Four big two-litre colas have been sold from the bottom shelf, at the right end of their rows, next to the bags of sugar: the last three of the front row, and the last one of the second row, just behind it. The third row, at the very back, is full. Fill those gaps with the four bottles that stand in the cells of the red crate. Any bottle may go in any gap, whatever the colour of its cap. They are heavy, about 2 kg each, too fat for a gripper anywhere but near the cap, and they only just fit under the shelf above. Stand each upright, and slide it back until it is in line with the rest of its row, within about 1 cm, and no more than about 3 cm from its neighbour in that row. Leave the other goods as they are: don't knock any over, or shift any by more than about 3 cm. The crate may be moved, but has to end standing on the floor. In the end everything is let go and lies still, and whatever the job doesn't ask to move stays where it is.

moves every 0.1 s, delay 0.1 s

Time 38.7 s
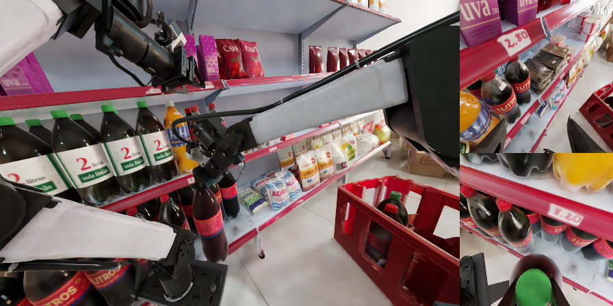C517 R464553348437565542560505580029 L478478355540538584590500457060

R501465525511512503490
R501465525511512504490
R501466523511511504490
R503471521510511503490
R504477519509510502490
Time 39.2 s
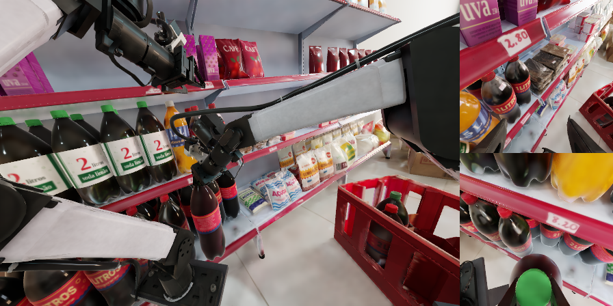C517 R463548350436562546561504579029 L478478355540538584590500457060

R505485515507509500490
R506493511505508499490
R506499508503506498490
R505503505501504498490
R503503502
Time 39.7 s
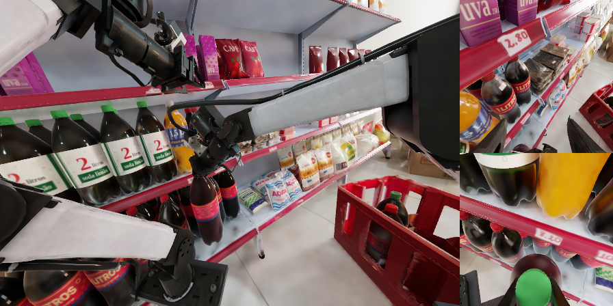C517 R464544354439558554566500575029 L478478355540538584590500457060

R501503501
R500502500
hold
hold
hold
